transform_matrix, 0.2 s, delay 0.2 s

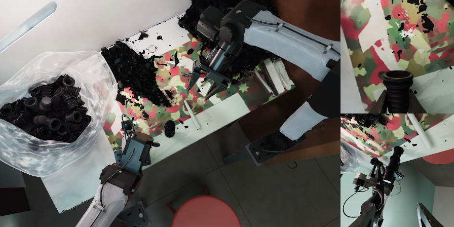R 241 -99 180, -28 65 -71, -69 -65 -32, 58. L 203 151 41, 47 -11 -88, -27 -96 -2, 28. Camera 51 91 798, 26 -13 -96, -45 -89 0
right matrix: 0.662 -0.693 -0.284 0.241 -0.400 -0.648 0.648 -0.099 -0.633 -0.316 -0.706 0.180; gripper: 0.058
left matrix: 0.841 -0.266 0.472 0.203 -0.244 -0.964 -0.108 0.151 0.483 -0.024 -0.875 0.041; gripper: 0.028

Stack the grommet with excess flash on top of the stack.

right matrix: 0.662 -0.694 -0.283 0.241 -0.401 -0.647 0.649 -0.099 -0.634 -0.316 -0.706 0.180
left matrix: 0.971 -0.058 0.231 0.203 -0.012 -0.980 -0.197 0.121 0.238 0.189 -0.953 0.132; gripper: 0.024
